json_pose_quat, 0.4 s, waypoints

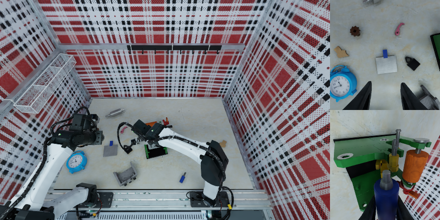R 277 -13 161, 52 1 -86, 84 21 51, 28. L 256 281 203, 51 0 -86, 0 -100 0, 43. Camera -124 -71 879, 65 0 -76, 0 -100 0
{"right": {"position": [0.277, -0.013, 0.161], "rotation": [0.205, 0.604, 0.750, 0.172], "gripper": 0.028}, "left": {"position": [0.256, 0.281, 0.203], "rotation": [0.001, -0.965, 0.002, -0.262], "gripper": 0.043}}

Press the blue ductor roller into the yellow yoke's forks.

{"right": {"position": [0.277, -0.015, 0.157], "rotation": [0.205, 0.608, 0.748, 0.168], "gripper": 0.000}, "left": {"rotation": [0.002, -0.965, -0.001, -0.262], "gripper": 0.042}}
